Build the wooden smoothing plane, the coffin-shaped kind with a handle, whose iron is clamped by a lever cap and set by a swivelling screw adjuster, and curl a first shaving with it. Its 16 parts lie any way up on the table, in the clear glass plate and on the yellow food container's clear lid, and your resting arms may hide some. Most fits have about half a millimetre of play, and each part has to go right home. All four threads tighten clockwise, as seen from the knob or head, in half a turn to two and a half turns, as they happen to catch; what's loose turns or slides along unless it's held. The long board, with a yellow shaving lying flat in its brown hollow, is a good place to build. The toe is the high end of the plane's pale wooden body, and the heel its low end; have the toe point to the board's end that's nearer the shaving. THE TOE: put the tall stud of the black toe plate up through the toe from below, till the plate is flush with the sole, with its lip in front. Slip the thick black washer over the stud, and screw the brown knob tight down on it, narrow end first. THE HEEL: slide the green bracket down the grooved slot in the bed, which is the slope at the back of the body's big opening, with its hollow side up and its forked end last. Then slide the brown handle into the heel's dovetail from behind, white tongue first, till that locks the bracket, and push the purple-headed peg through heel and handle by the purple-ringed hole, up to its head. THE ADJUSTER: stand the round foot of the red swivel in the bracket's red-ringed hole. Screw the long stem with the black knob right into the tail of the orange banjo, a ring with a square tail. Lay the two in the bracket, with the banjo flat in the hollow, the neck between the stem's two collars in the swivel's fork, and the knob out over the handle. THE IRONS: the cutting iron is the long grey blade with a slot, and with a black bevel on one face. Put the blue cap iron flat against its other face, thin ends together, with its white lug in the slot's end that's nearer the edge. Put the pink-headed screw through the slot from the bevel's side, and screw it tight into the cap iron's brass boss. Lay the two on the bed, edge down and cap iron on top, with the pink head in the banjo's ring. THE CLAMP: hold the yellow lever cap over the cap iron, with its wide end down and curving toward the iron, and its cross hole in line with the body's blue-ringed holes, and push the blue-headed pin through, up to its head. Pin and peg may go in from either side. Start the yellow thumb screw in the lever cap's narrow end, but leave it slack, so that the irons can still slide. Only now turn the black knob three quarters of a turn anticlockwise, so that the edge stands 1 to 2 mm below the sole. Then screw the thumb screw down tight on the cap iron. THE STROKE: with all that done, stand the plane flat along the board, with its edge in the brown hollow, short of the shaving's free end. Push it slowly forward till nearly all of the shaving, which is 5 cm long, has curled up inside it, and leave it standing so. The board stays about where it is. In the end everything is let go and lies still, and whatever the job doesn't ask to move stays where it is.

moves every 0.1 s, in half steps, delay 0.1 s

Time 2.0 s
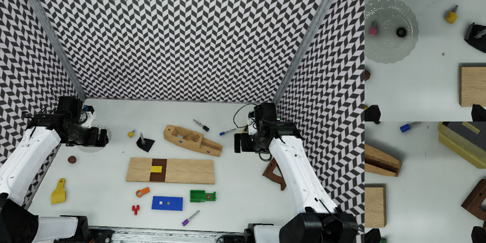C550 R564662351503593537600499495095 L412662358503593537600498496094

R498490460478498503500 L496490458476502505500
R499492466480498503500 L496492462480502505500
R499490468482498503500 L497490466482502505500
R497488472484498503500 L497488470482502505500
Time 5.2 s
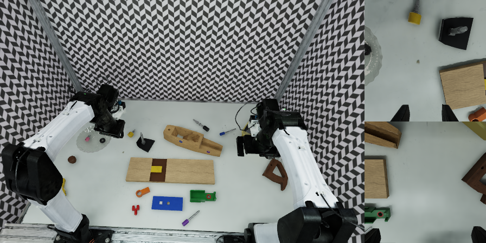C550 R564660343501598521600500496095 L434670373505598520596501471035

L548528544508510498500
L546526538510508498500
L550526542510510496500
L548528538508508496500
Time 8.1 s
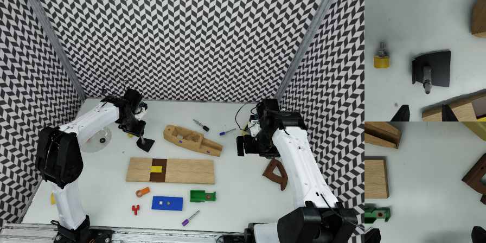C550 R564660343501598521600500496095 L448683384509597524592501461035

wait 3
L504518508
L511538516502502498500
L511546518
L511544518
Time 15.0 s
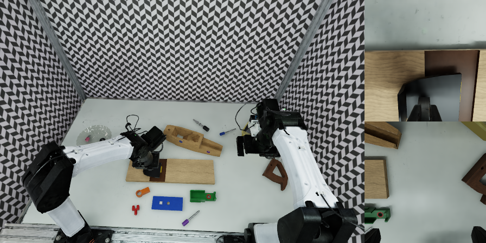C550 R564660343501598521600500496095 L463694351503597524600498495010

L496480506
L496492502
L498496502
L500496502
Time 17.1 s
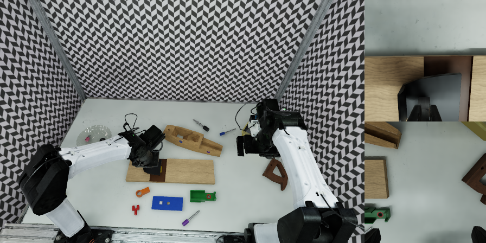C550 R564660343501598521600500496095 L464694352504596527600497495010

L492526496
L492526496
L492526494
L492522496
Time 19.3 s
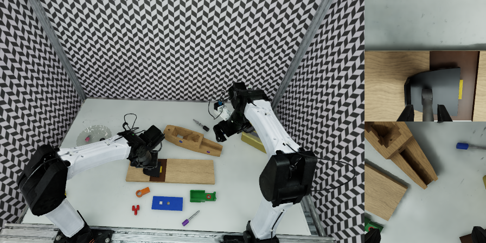C550 R545667370489598517586500552095 L462691351502597526600499496026

R442522537502462504500 L499400470
R434530539502458506500 L486412449494504498500
R430536539502456506500 L471428425486506501500
R435532535502460506500 L464446417482508501500
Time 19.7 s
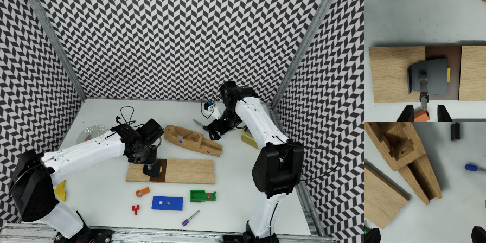C550 R537671376486598516575500566095 L461679347502597526600499495026

R433534533502460506500 L462466410478510499500
R431536531502460506500 L460486404474512497500
R431538529502460506500 L458502400472512497500
R429544527502460506500 L464506411474512497500
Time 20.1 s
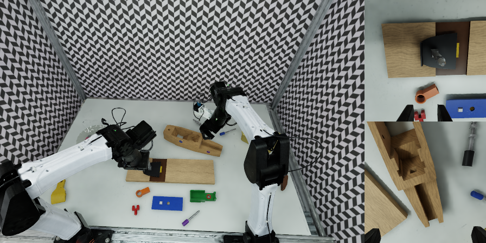C550 R529676382482597514562500578095 L455676336503598518600499492026

R433544521500462506500 L477502429478512495500
R439540519500466506500 L486500445482510495500
R447534514500470506500 L488500452484508495500
R456526508500476506500 L490498458488506497500
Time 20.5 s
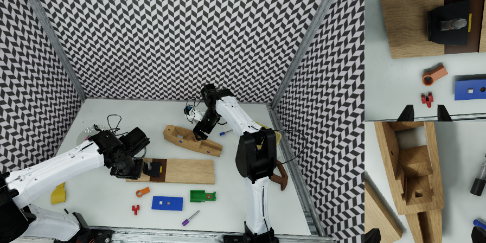C550 R521683386480597512549500587095 L452678329504599511599497489026

R464524504500482506500 L493494466490506496500
R466522501500484504500 L495490472492504496500
R468522501500486504500 L497490476494504496500
R470526499498488504500 L497490476494504496500
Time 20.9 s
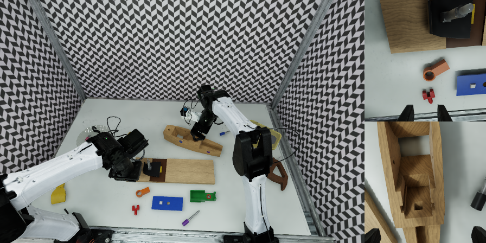C550 R519685387479597512544499590095 L451678328504599509599497488026

R470526497496488504500 L497490478494504496500
R472526497496488504500 L497492478494504496500
R472526495496488504500 L497492482494504498500
R474518495496490504500 L497496488
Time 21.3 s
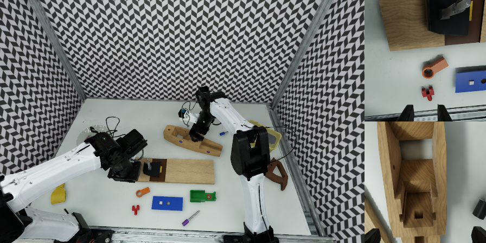C550 R517688388478597511541499591095 L451677326506600508599495487026

R478512495498492504500 L500500492
R480510495496494504500
R482510493496494504500
R482510493496494504500
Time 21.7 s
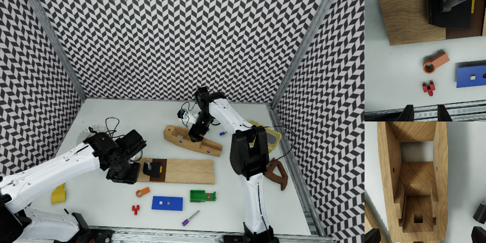C550 R517688388478597512541498591095 L450677325506600506599495487026

R482510491496494504500
R484510493496496504500
R490508494
R496506496
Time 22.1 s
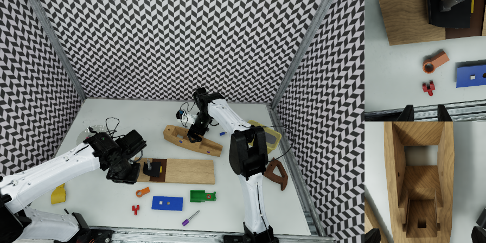C550 R514689387476597510538500592095 L451677325506600506599495487026

hold
hold
R502502498
R504502498
R504502498
R502502498
R502502498
R502502498
R502502498
R502502498
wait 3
R498522498
R492544498
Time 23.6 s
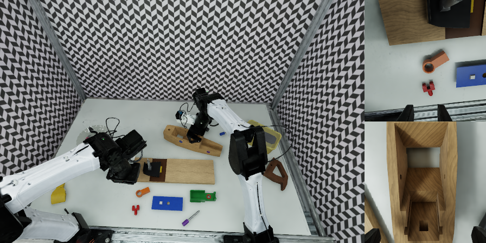C550 R514690387476597509538501592095 L451677325506600506599495487026

R488548501
R484536509
R483528515506500502500
R485526515
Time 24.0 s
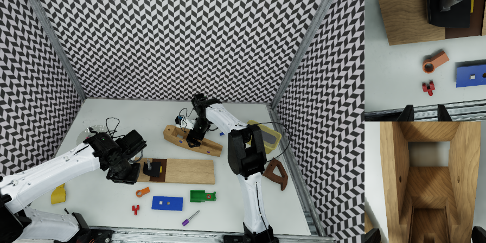C550 R513697386476597508537502593095 L451677325506600506599495487026

R487528513
R488528511
R490520508
R490518508
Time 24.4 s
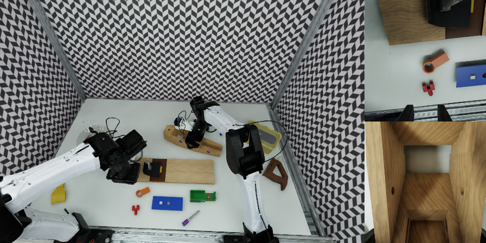C550 R512701386476597508537502593095 L451677325506600506599495487026

R490516508
R490520506
R490522504
R490522506
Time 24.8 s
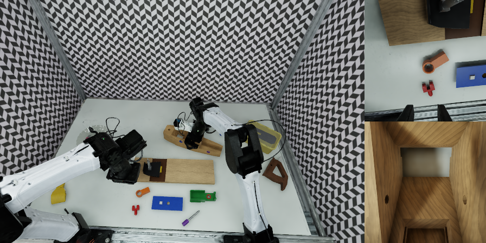C550 R511703387476597509537501593095 L451677325506600506599495487026

R490520506
R492514506
R494508504
R496504504
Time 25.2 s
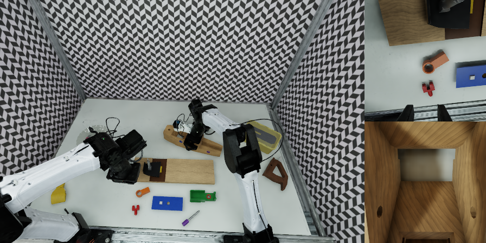C550 R511705387475597509537501593095 L451677325506600506599495487026

R496502504
R496502502
R496502502
R498502502
hold
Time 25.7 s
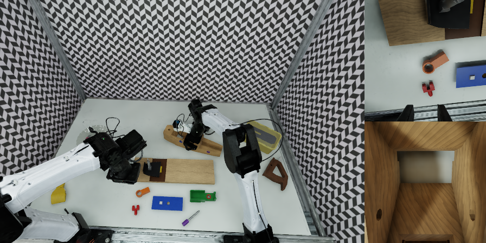C550 R510705388475596509538501593095 L451677325506600506599495487026

hold
hold
R502502502500500500460
R502500500500500500460
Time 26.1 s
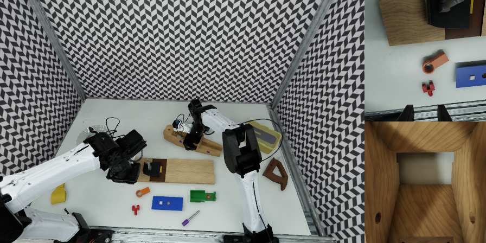C550 R510706388475596510538501592076 L451677325506600506599495487026

R502500500500500500460
R500500500500500500460
R500500500500500500460
hold
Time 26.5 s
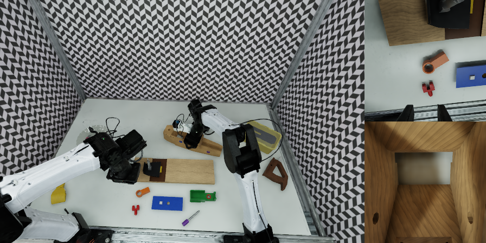C550 R510706388475596510538501592076 L451677325506600506599495487026

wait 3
L502504504502498492500
L504508508501496486500
R500490500 L509516512501494472500
R500480498 L509524512500494460500
R500452498 L513524513504496454500
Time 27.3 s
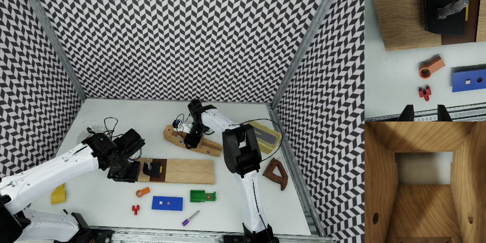C550 R510706388475596510538501592076 L451679327514599508599487490026

R500422498 L523518515508498448500
R500422502 L527508513506502460500
R496398508506498504490 L527502513508504462500
R493382514508498506490 L525500515510504462500
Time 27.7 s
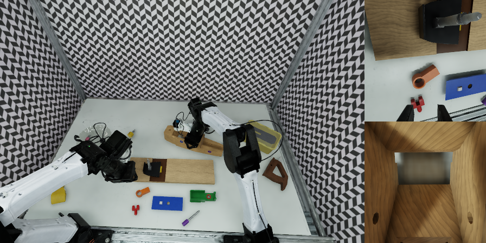C550 R511702386478597505538504592076 L452682330531594512595470493026

R493376512510498506490 L517504511510504464500
R488370507510498506490 L515500513512504461500
R488374493506496504490 L519496515516506459500
R487386487504496504490 L517496513516506461500
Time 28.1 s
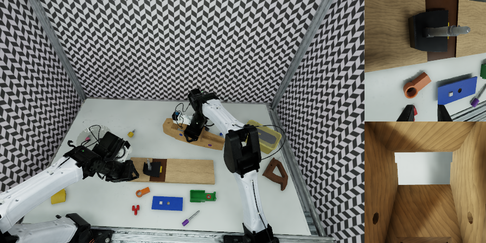C550 R510688387478597507538502592076 L452684332544588517590456493026

R471400467506490504490 L517492513520508461500
R459420444504484504490 L517488515522508461500
R457428436502482504490 L515488513522508465500
R453418428506480508490 L513484513524510465500
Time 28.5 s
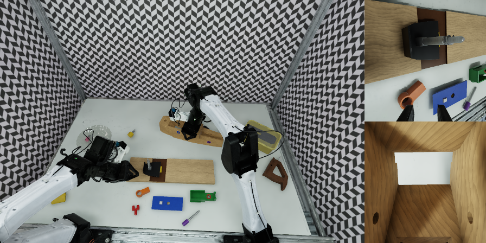C550 R505684382479598501533506594076 L452684334556579524582444489026

R457404428512480509490 L511482512528512463500
R463398434517482513490 L508482510527510467500
R461400434519480515490 L508480506531512467500
R461412430519478515490 L508476506533514467500
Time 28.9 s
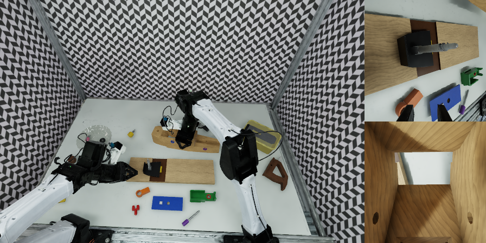C550 R500681370481598497524508597076 L451684336566569530575436483026

R463422436519478515490 L506478506533512469500
R465434439517480515490 L506478504533514473500
R470438451519482515490 L506476500531514475500
R474442459519484517490 L504476500529514479500
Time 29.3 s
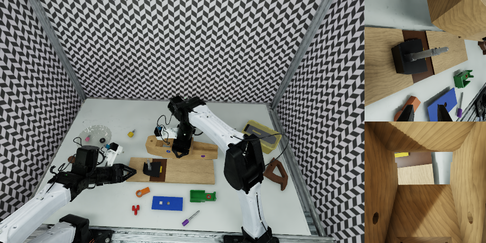C550 R496680358481598495515508599076 L450683337573557537567430474026

R479440467519486517490 L506478498527512481500
R479440475519488517490 L506482496525512483500
R481438487517490515490 L508486494519510487500
R483446489515492515490 L506486494518510489500
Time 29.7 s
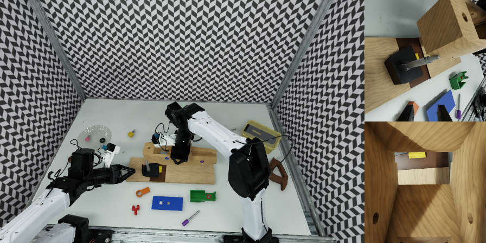C550 R494680352481598495511507599076 L450682337577550540563429468026

R486448491515492515490 L506486494518510489500
R489452488515492515490 L504488494516508489500
R489454486513492513490 L502490492516508489500
R489456482513490513490 L502490492516508489500
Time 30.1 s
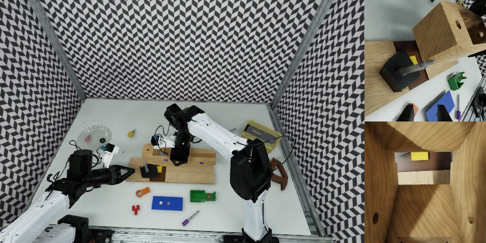C550 R494681352479598497510505599076 L449681337579547541561429464026

R489460480511490512490 L502490492516508489500
R489458482509490512490 L504492492514508491500
R489456486508492510490 L506490494512508493500
R491456488508492510490 L506492494512508493500
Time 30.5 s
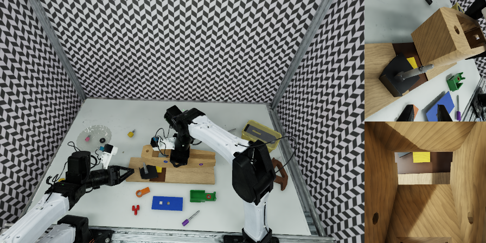C550 R493681351478598498508504600076 L449681337579544542559429462026

R493456488506494510490 L506492494510508494500
R495456488506494510490 L504494494508506496500
R495456488506494510490 L504494496506504498500
R496456490506494510490 L502496498
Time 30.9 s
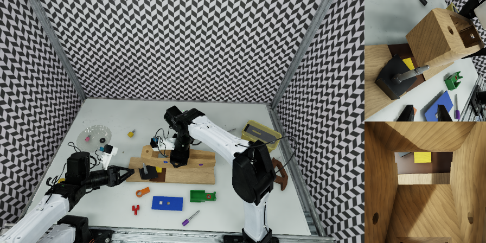C550 R493681350478598498507504600076 L450680336582541541556429458026

R494462494506496508490
R492474500504498508490
R492488504 L500504500
R492496508
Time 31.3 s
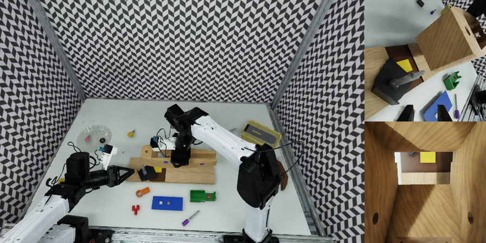C550 R493676348475597499505502600076 L450679336582540541556429457026

R494496508
R494496510
R494498510
R496498510
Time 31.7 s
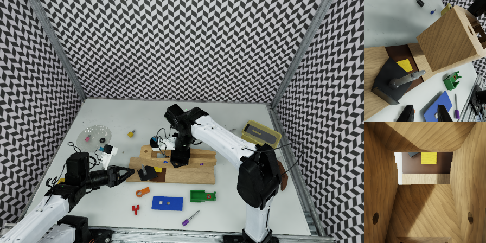C550 R493676348474597499505502600076 L450679336582540541556429457026

R498502506
R498504504
R498504504
R498504504
R498504504
R498504502
R498506502
R500506500
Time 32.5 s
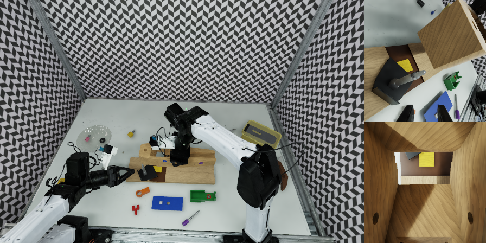C550 R492675349474596500504501600076 L450680336582540541556430457026

R500506500
R500506500
R502496500
R502484498
R504454498
R508430494
R531432473502504494490 L502500502496500502508
